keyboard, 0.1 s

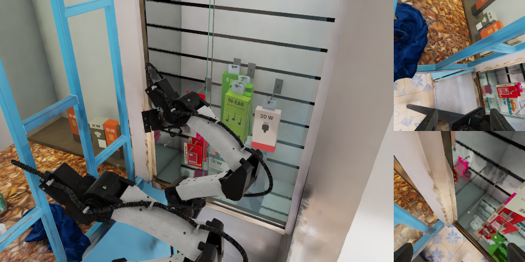R -117 529 916, -27 57 78, 95 1 32, 94. L -278 566 600, -30 53 80, 48 -63 60, 55. Camera 847, 0 53 85, 100 0 0

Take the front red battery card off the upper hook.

R> a1 L> d7 f1 w8 i5 e3 l1 x1
